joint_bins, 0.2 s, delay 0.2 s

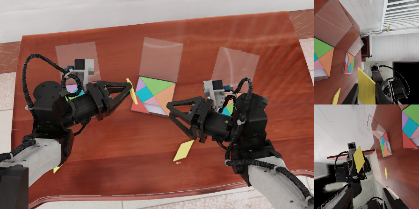R joints 10 72 22 30 -55 79, 274 -44 156, 40 89 -21, -19 -14 -97, 44. L joints -4 87 26 48 56 -72, 331 68 159, 49 -86 -13, -4 -17 98, 25. Camera 6 -6 858, 38 0 -93, 0 -100 0

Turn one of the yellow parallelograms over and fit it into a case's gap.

141 124 141 91 158 122 122 125 120 135 95 101 149 39
